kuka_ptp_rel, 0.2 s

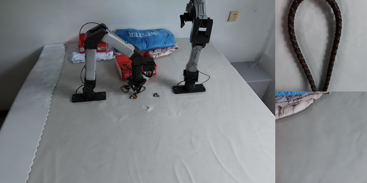R joints -13 78 99 -84 -7 -11, 277 -353 301, 47 2 -88, -1 -100 -2, 92. L joints -91 98 60 -52 0 -44, -3 24 26, 0 1 -100, -73 -68 0, 28. Camera -1049 153 856, 78 -10 -62, -13 -99 0

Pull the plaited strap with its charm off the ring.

R: GRIP(92.2)
L: PTP_REL {A1 0.28, A2 0.73, A3 -0.95, A4 1.67, A5 0.00, A6 0.28}
L: GRIP(26.6)
